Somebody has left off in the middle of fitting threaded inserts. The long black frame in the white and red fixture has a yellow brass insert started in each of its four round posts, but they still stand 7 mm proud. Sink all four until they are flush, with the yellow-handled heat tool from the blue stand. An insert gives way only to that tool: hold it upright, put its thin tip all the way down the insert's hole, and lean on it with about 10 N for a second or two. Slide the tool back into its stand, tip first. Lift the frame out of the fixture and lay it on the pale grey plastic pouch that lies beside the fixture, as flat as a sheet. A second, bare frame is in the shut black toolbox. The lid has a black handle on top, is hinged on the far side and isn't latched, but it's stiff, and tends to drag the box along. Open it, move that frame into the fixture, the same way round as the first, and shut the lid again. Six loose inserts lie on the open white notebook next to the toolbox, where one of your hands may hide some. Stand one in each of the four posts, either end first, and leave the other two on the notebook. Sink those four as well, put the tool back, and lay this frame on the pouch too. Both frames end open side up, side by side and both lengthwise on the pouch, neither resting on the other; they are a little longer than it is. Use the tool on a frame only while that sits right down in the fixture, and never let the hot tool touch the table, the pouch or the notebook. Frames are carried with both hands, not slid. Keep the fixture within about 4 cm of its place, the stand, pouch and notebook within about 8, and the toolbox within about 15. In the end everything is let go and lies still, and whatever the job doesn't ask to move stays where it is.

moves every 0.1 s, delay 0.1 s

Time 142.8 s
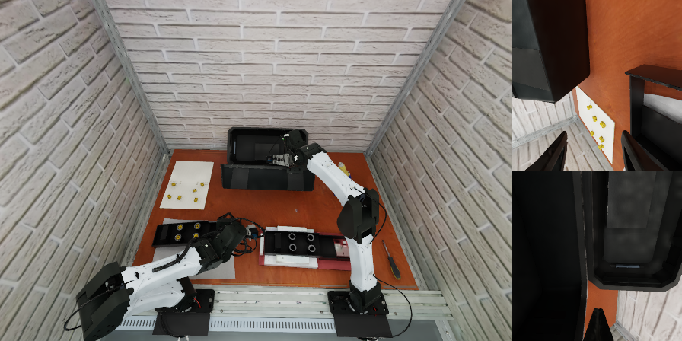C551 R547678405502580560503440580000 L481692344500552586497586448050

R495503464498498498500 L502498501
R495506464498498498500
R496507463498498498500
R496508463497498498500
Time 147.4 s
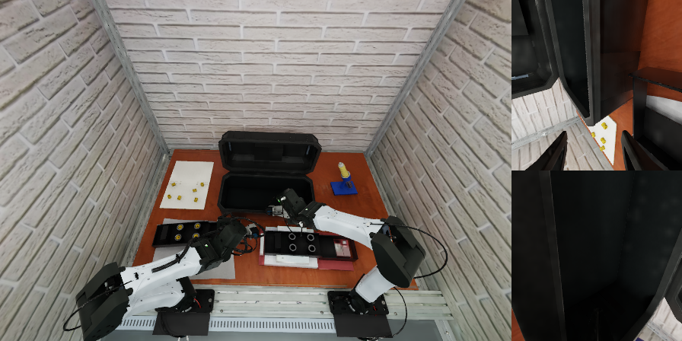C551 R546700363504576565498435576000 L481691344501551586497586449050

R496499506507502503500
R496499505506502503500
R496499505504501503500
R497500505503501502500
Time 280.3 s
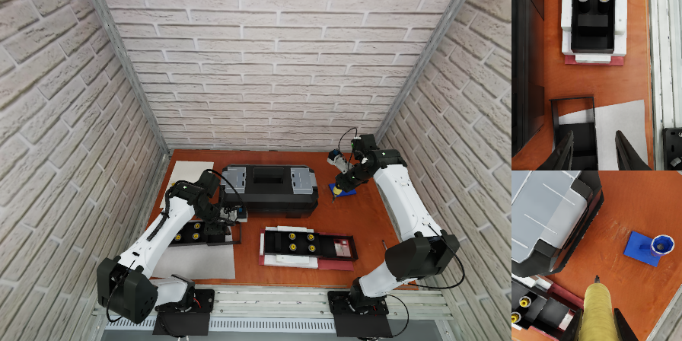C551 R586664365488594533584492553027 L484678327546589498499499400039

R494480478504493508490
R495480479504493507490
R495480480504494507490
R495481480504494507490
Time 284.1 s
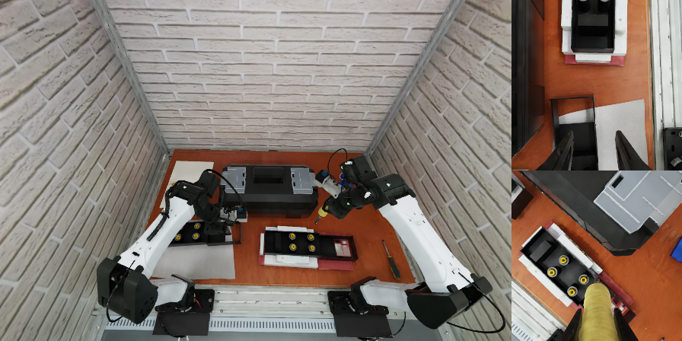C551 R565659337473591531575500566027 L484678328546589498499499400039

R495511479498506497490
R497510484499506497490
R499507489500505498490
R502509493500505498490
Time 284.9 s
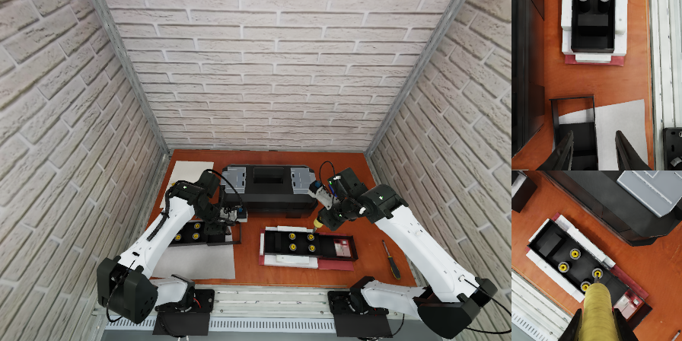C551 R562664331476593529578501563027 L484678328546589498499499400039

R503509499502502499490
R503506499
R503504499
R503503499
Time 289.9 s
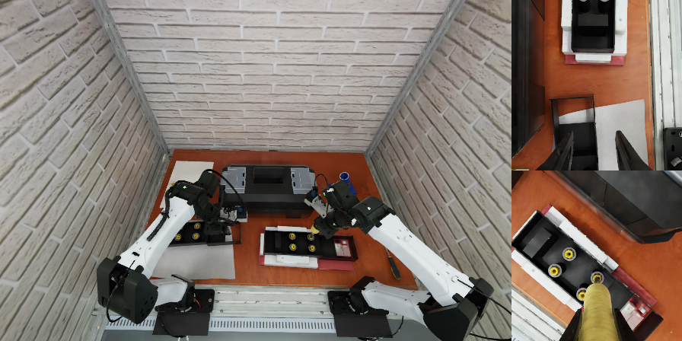C551 R562675331477593530578499563027 L484678328546589498499499400039

R503523495494500496490
R503523494494500497490
R503523494494500497490
R503524494494500497490
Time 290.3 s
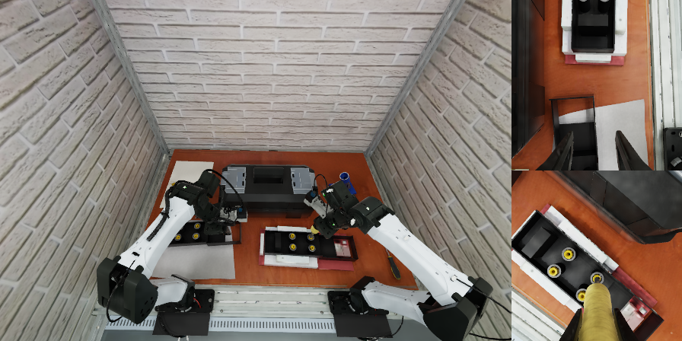C551 R562676331478593530578499563027 L484678328546589498499499400039

R503523494494500497490
R503523494494500497490
R503524494494500497490
R503524494494500497490
R503524494494500496490
R503525494494500496490
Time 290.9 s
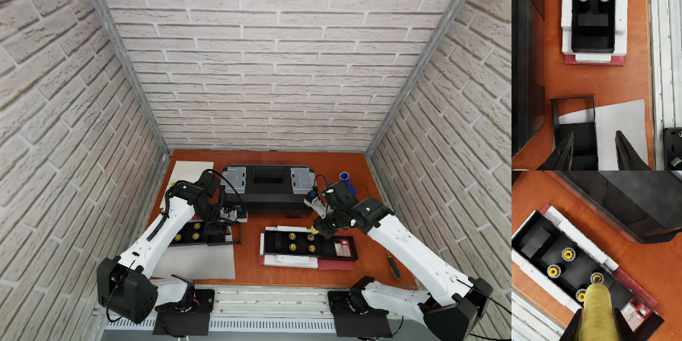C551 R562676331477593530578499563027 L484678328546589498499499400039

R503525494494500496490
R503525494494500496490
R503525494494501496490
R503525494494501497490
R504525495494501497490
R500500500500500500490
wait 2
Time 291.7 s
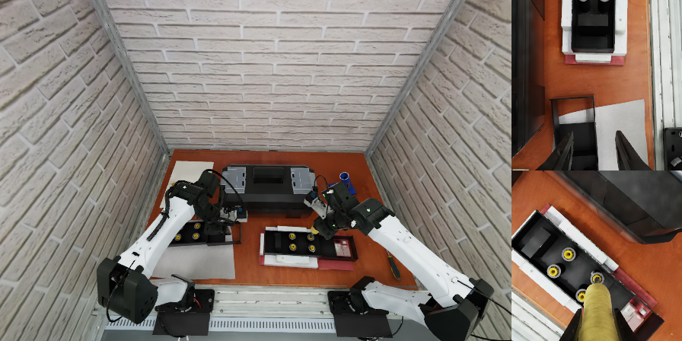C551 R562676331477592531578498563027 L484678328546589498499499400039

hold
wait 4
R500492500
R499482501499500499490
R499473501498500499490
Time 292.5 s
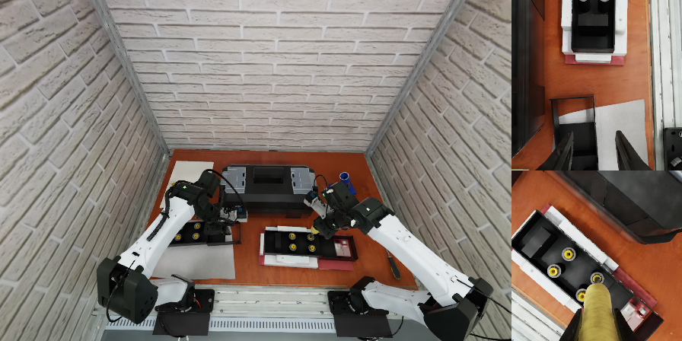C551 R561674331478593530578499563027 L484678328546589498499499400039

R499470501
R500475500
R500480499
R488490496
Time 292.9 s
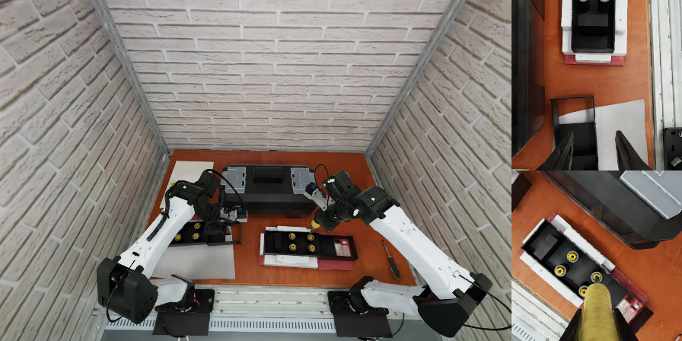C551 R560665332478593530578498563027 L484678328546589498499499400039

R476497496498501500490
R470501498
R477501502500505501490
R482499505502506502490
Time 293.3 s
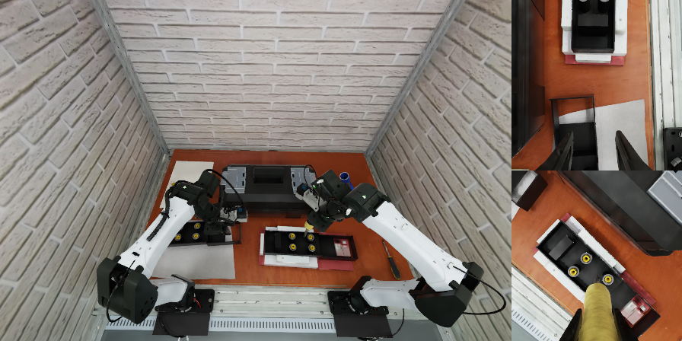C551 R553665330477594525574500567027 L484678328546589498499499400039

R485498507504506503490
R485498507504505503490
R486498508504505503490
R487498508504505503490
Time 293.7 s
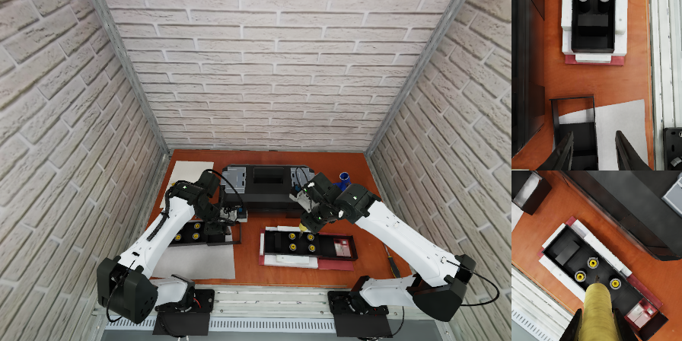C551 R548666329478594526576500566027 L484678328546589498499499400039

R488498508504504503490
R489497508504504503490
R489498508504504503490
R491497507503504503490
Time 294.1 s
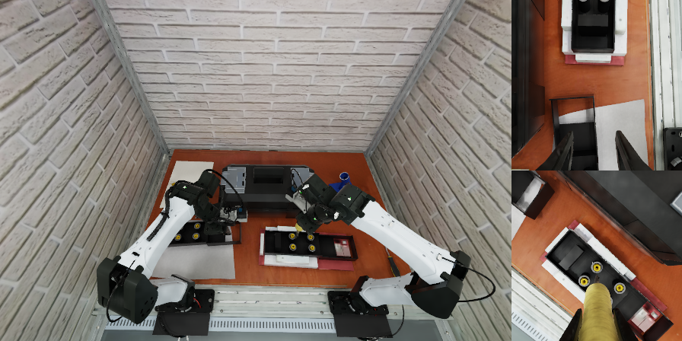C551 R545667330477594527576500565027 L484678328546589498499499400039

R493496507503503503490
R496496507503503502490
R496496507503503502490
R497496507503503502490
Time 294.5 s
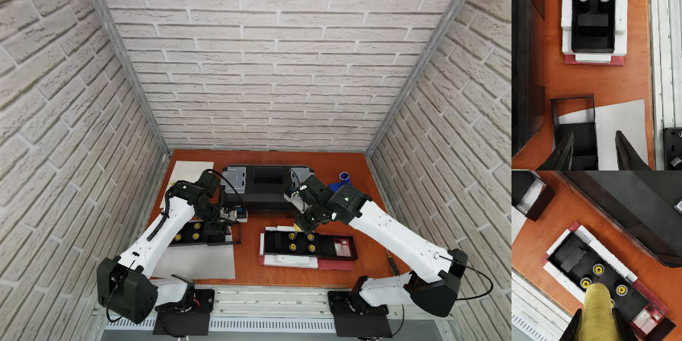C551 R544667330477594527577500564027 L484678328546589498499499400039

R497496507503503502490
R497496506503502502490
R498497504502502502490
R499498502
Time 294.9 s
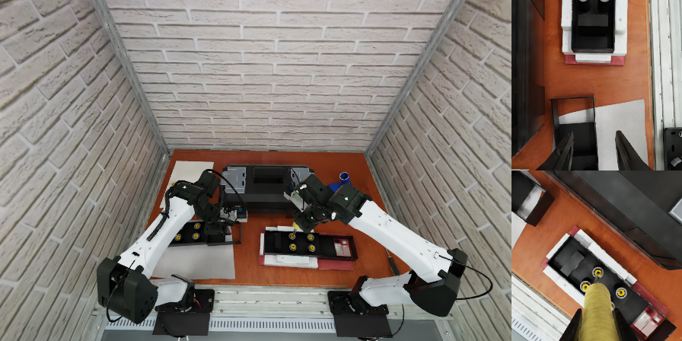C551 R543667331477593529578500563027 L484678328546589498499499400039

hold
hold
hold
hold
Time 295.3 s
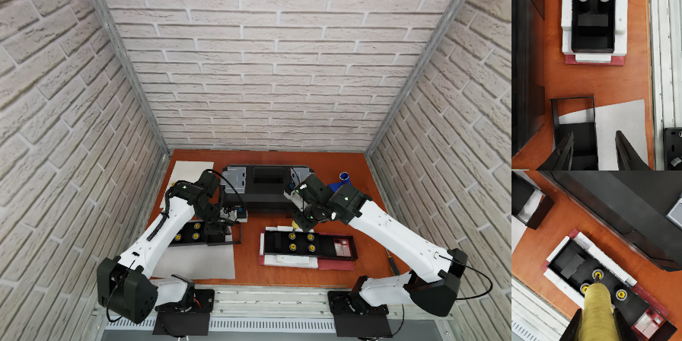C551 R543667332476592530578500562027 L484678328546589498499499400039

R502500500
R503501500
R502502500
R502503501499500499490
R501505501
R501506501499500498490
R500508502498500497490
R499511503497500496490
R499511503497500496490
R500508502498500497490
R502505501
R502504500
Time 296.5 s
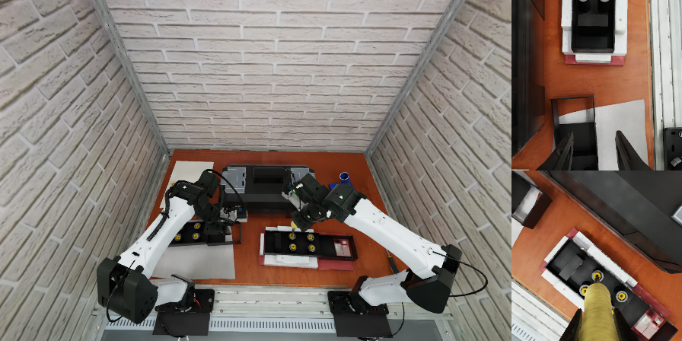C551 R542668333478593528578499562027 L484678328546589498499499400039

R502504500
R502504500
R502504500
R502503500
R502503500
R502502499
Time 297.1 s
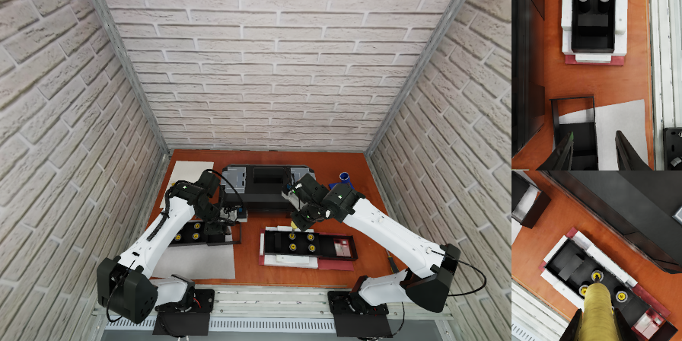C551 R542669333479594528578499562027 L484678328546589498499499400039

R501501499
R501501499
R501501499
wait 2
R501505499
R501510499
R501516499500500501490
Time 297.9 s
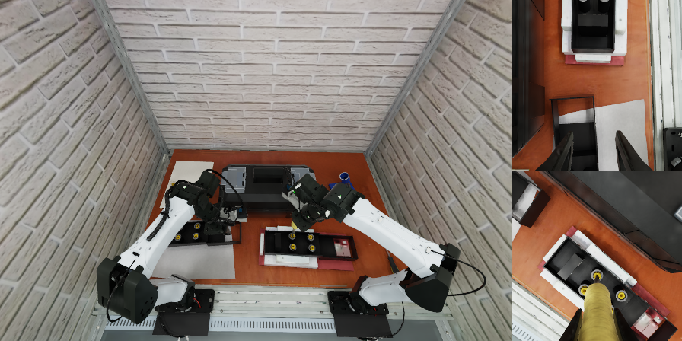C551 R542670333479594528578499562027 L484678328546589498499499400039

R501520499
R502518498
R502513497
R502514496499499501490
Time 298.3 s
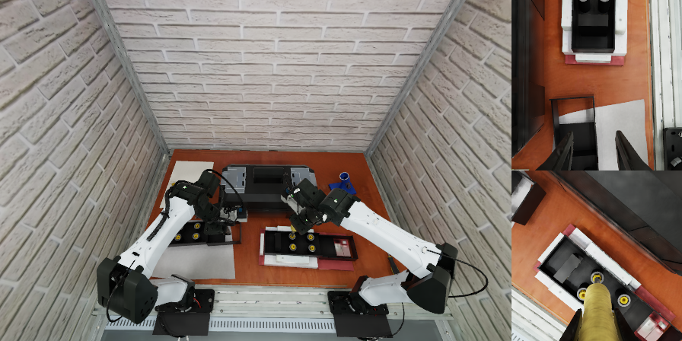C551 R543675332479594528579499562027 L484678328546589498499499400039

R502518496
R502521496497499498490
R503522496497500497490
R503522496496500496490
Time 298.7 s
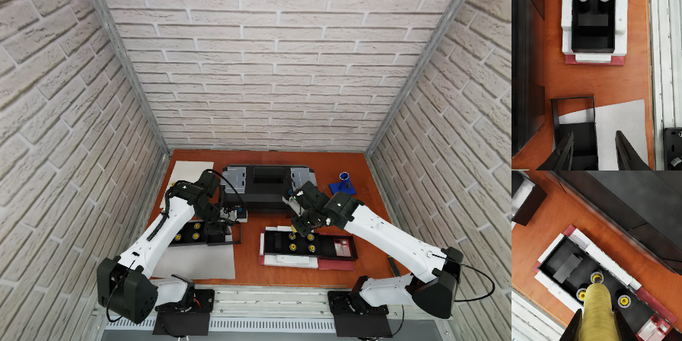C551 R543675332477593530578499562027 L484678328546589498499499400039

R504522495495500496490
R504522495495500496490
R504522495495500496490
R504521495495500496490
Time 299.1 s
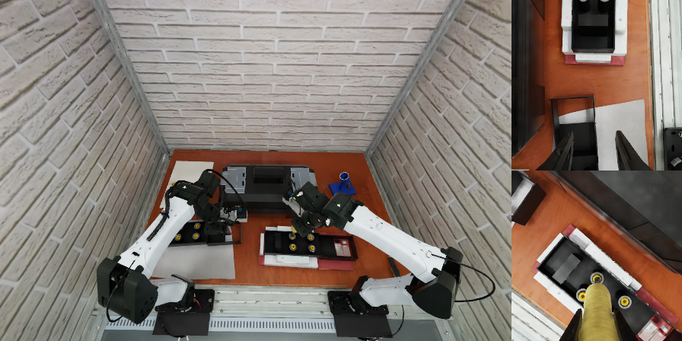C551 R543676332478593530578499562027 L484678328546589498499499400039

R504521495495500496490
R504521495495500496490
R504521495495500496490
R504521494495500496490
R504522495495500496490
R504522495495500496490
R504522495495500496490
R504522495495500496490
R504522495495500496490
R504522495495500496490
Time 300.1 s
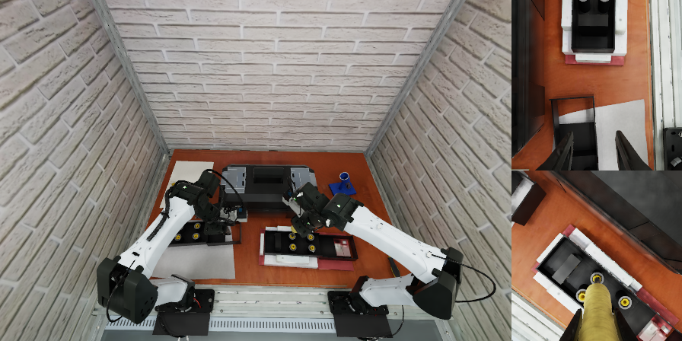C551 R543676332477593530578499562027 L484678328546589498499499400039

R504522495495500496490
R504522495495500496490
R504522495494500496490
R500500500500500500490
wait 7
R499492500
R499483500499500499490
R498474500
R498468500498500499490
R500471499
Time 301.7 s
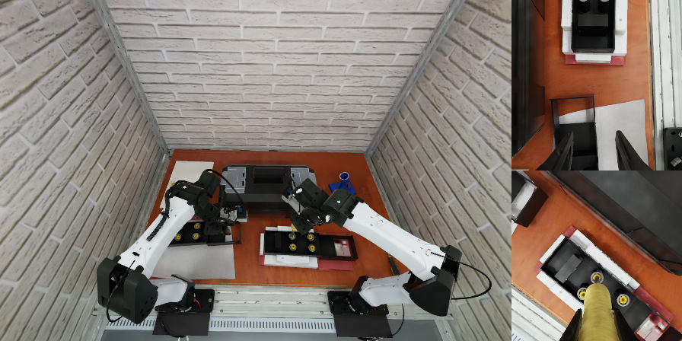C551 R543671333478593529578499562027 L484678328546589498499499400039

R501476498
R503486487500500501490
R504494478
R503496475
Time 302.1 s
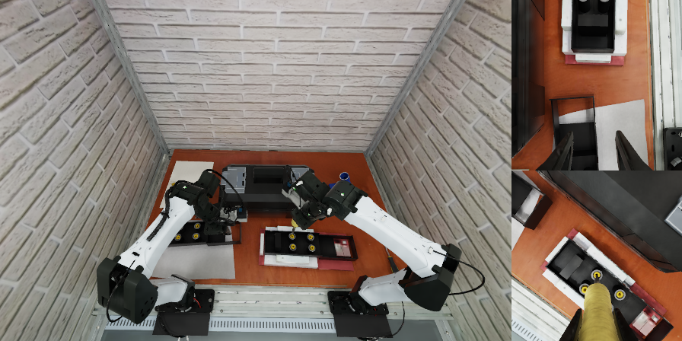C551 R542666332479594528578499562027 L484678328546589498499499400039

R503496476501501503490
R504497481501502503490
R504499485501502503490
R502500487502502503490
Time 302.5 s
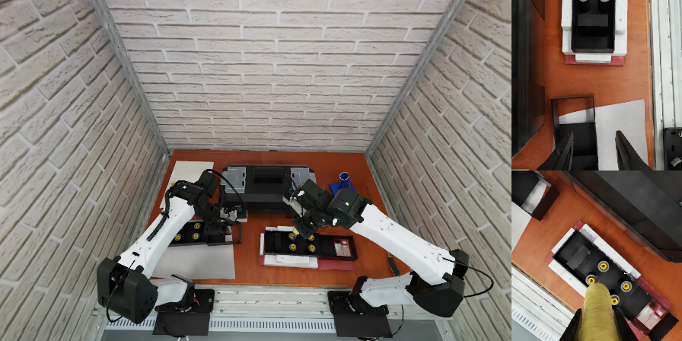C551 R543666326478593528577499563027 L484678328546589498499499400039

R502500488502501503490
R501499489502501504490
R499497491503502504490
R498497493503502504490
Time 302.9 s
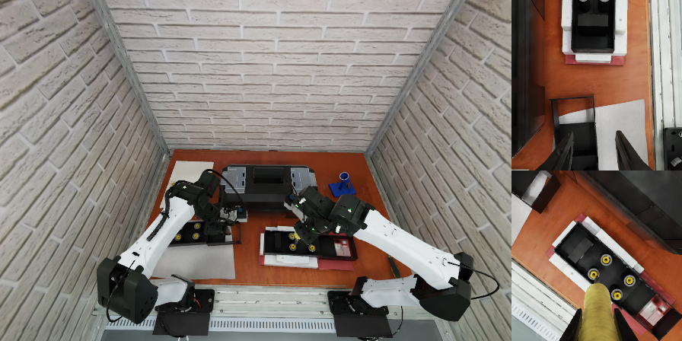C551 R544668322479594528577499563027 L484678328546589498499499400039

R498497495502501504490
R499497498502502504490
R499497498501501504490
R498497499501501503490
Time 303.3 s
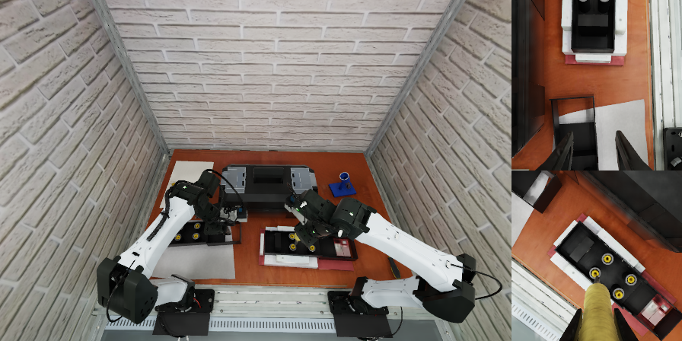C551 R544668321478593529578499563027 L484678328546589498499499400039

R498497499501501503490
R498497499501501503490
R498497499501501503490
R499497499
R499497499
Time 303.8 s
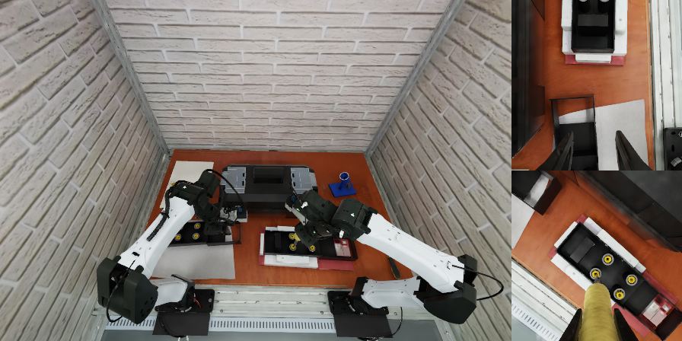C551 R544667321477593530578500562027 L484678328546589498499499400039

R499498499
hold
hold
hold
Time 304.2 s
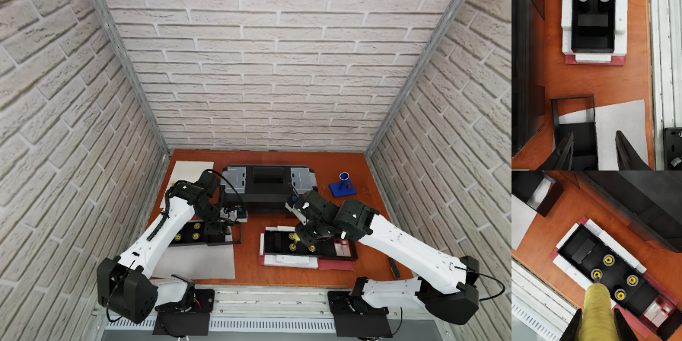C551 R543667321476592530578500562027 L484678328546589498499499400039

hold
R499500500
hold
R497503501499499499490
R496505502
R495508503498500497490
R494510503498500496490
R495510503497500496490
R497506503
R498502502
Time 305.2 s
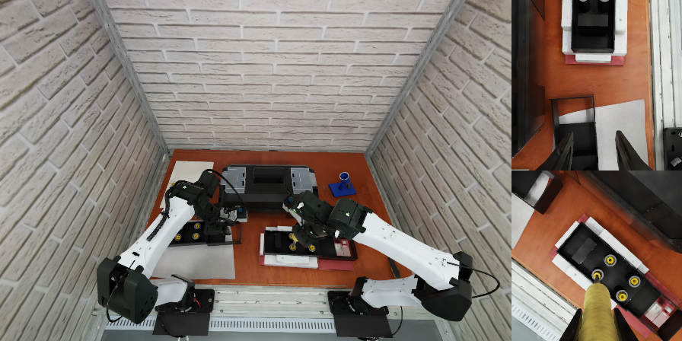C551 R542669321478593528578499563027 L484678328546589498499499400039

R499501502
R499501502
R499501502
hold
hold
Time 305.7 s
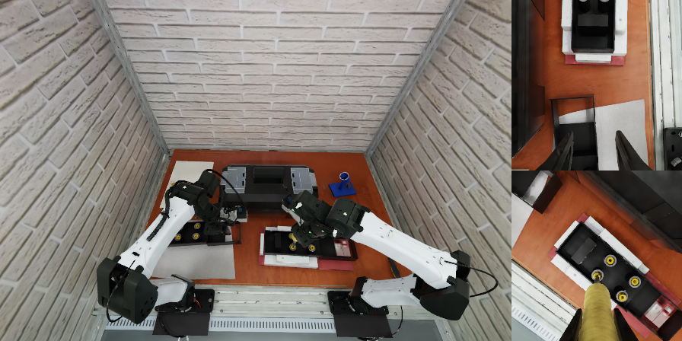C551 R542670321479594528578499563027 L484678328546589498499499400039

hold
hold
hold
R501503499
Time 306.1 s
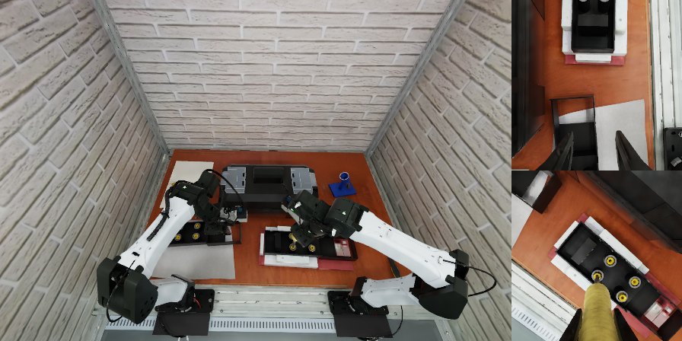C551 R542669322479594528578499563027 L484678328546589498499499400039

R501509499501499501490
R501515499
R502520498
R502519498
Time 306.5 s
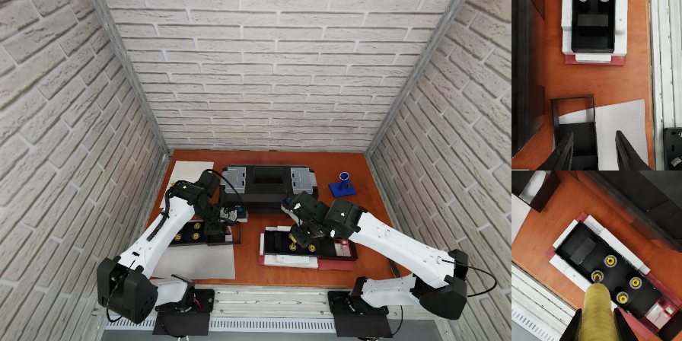C551 R542672322480594528578499562027 L484678328546589498499499400039

R503517497
R503515497501500500490
R504518497
R504522497499500497490
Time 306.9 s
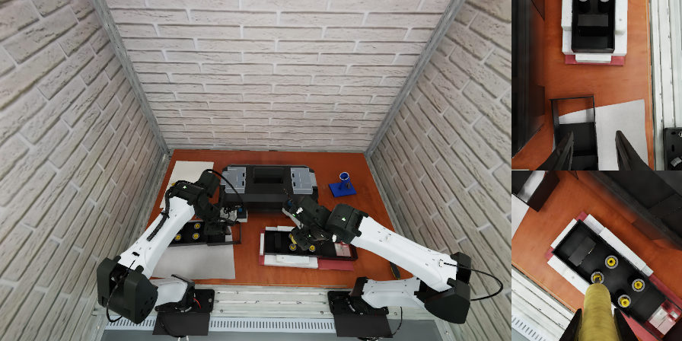C551 R542675321478593529578499562027 L484678328546589498499499400039

R504524497498500497490
R505524496497500496490
R505524496497500495490
R505524496496500494490
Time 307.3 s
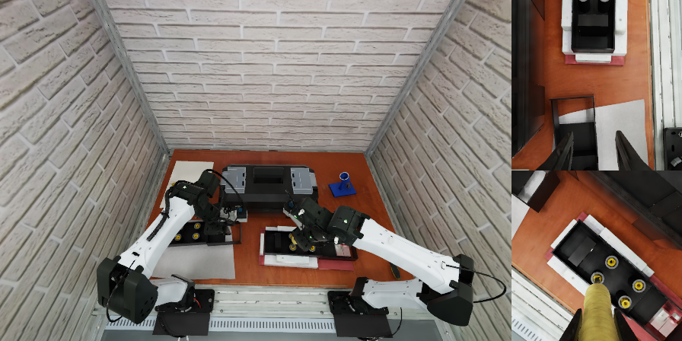C551 R543675321476592530578500562027 L484678328546589498499499400039

R505523496496500494490
R505523496496500494490
R505524496497500495490
R505524496497500495490
R505524496497500495490
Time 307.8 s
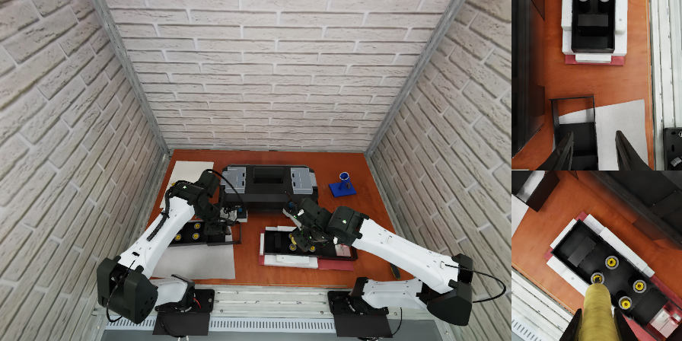C551 R543676321477592530578500562027 L484678328546589498499499400039

R505524496496500494490
R505523496496500494490
R505524496496500494490
R505524496496500494490
R505524496496500494490
R505524496496500494490
R505524496496500494490
R505525496496500494490
R505525496496500494490
R505525496496500494490
R500500500500500500490
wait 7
R500491500
R499480501499500499490
R499471501
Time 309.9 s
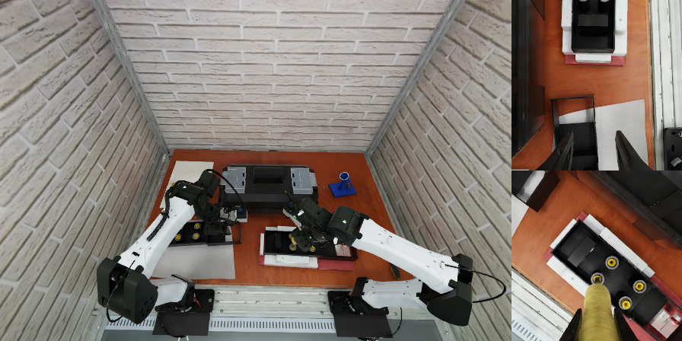C551 R542675321477593530578500562027 L484678328546589498499499400039

R500468501498500499490
R504475499
R509481498
R526495493500500498490
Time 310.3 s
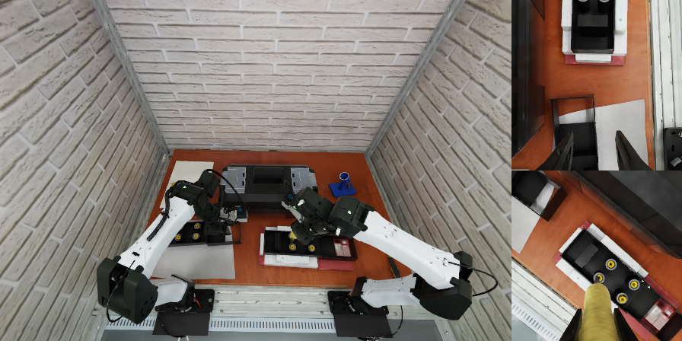C551 R541664322475592529578501563027 L484678328546589498499499400039

R537501492500499498490
R541502491502499500490
R537503490502498500490
R528505492501496499490
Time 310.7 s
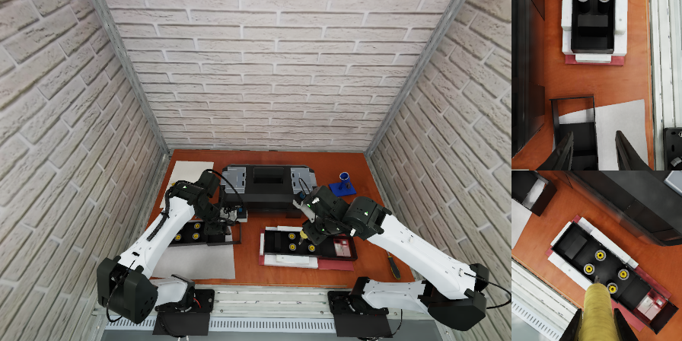C551 R552663321476592532580500560027 L484678328546589498499499400039

R521508493500496499490
R517509494500496499490
R514509494500496499490
R512506494501497500490
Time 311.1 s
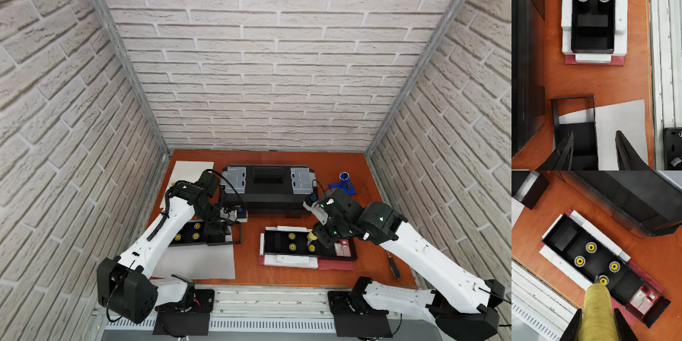C551 R557665320476592532580500561027 L484678328546589498499499400039

R511506495501497500490
R511507495
R511506496
R508506497
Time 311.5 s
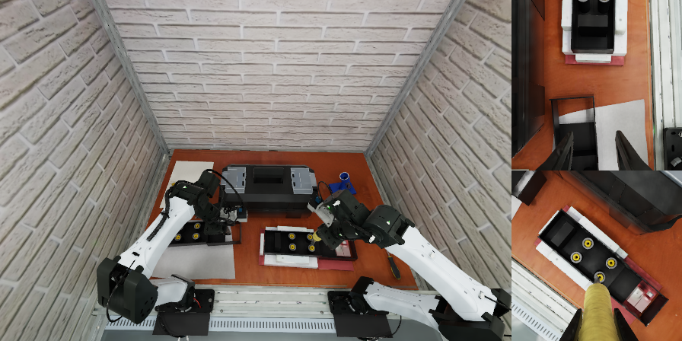C551 R560665319475591533579500561027 L484678328546589498499499400039

R505505497
R503505496
R502505497
R502504497
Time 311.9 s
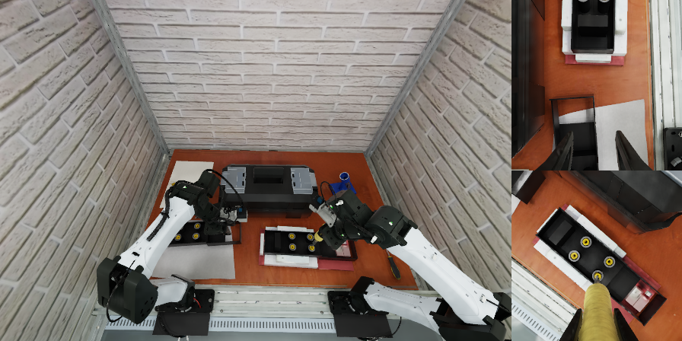C551 R561666319475591532579500562027 L484678328546589498499499400039

R502503498
hold
hold
hold
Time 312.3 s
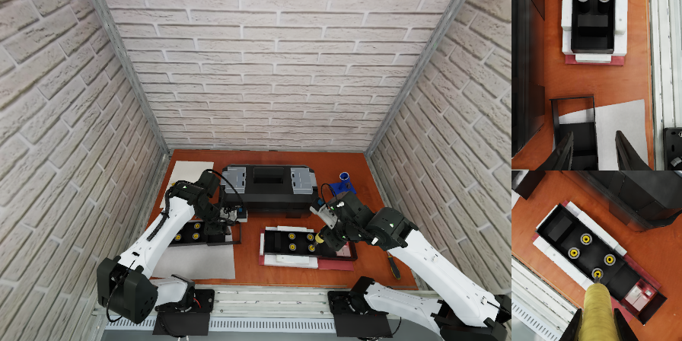C551 R562667318475591532578500563027 L484678328546589498499499400039

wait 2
R498500503
R497500504499501499490
R497501504
R497502504
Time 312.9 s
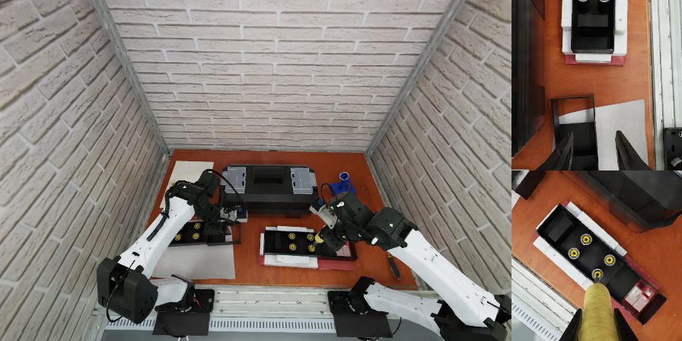C551 R562667319475592532578500563027 L484678328546589498499499400039

R497501504499501499490
R497501505499501499490
R496503506498501498490
R495504506497501497490
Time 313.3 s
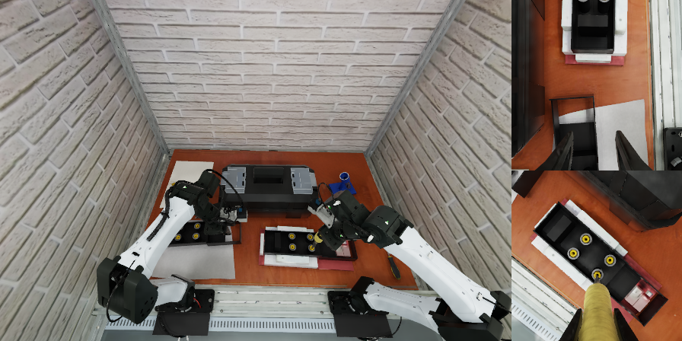C551 R561668320476592530578499563027 L484678328546589498499499400039

R496504505497500497490
R497500504
R498497502
R499495501
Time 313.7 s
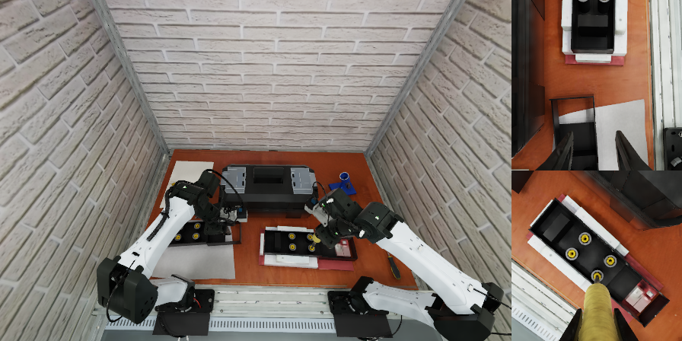C551 R560670321479594527578499563027 L484678328546589498499499400039

R499495501
R499495501
R499495501
R499496501
hold
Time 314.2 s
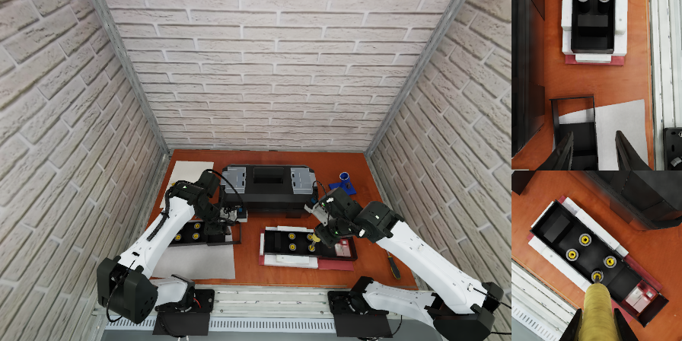C551 R560669321479594528578499563027 L484678328546589498499499400039

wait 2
R501504500
R502510499
R502516499500501501490
R502521498
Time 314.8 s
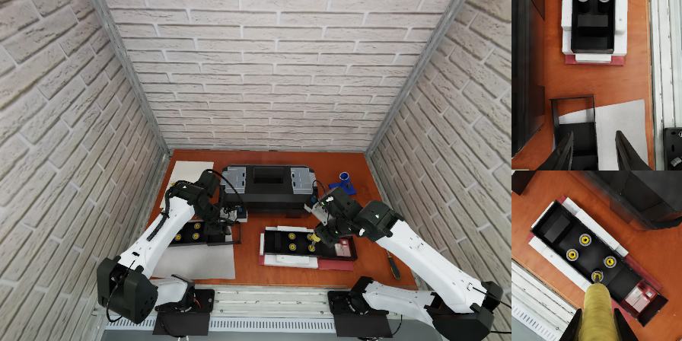C551 R560671321479594527578499563027 L484678328546589498499499400039

R502521498
R501519498
R501517498
R502519497499500499490
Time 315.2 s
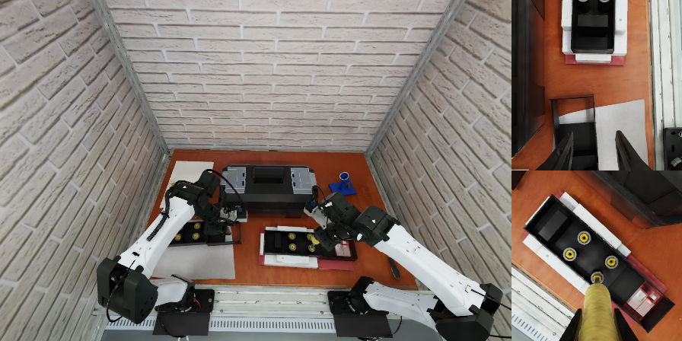C551 R560675321478593528578499563027 L484678328546589498499499400039

R503523497498500498490
R503524497497500497490
R503524497496500497490
R504524496495500496490
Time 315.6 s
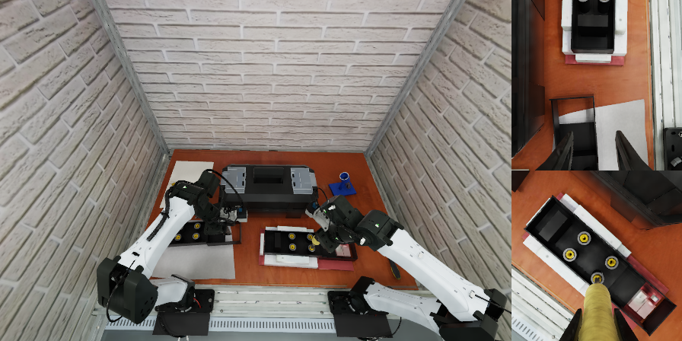C551 R561675320477592530578499563027 L484678328546589498499499400039

R504523496495500496490
R504522496495500496490
R504522496495500496490
R504522496495500496490
